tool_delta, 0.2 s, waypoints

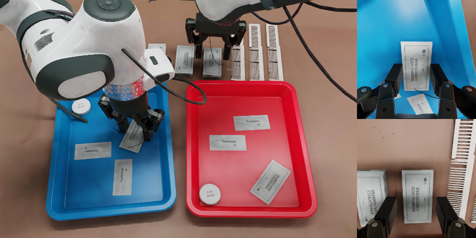R 80 665 590, 0 100 1, 100 0 -8, 56. L -105 682 374, -1 100 0, 94 1 -33, 46. Camera 702, -1 86 51, 100 1 0

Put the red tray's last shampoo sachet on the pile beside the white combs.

R449526477499498511501 L522487461499500498490
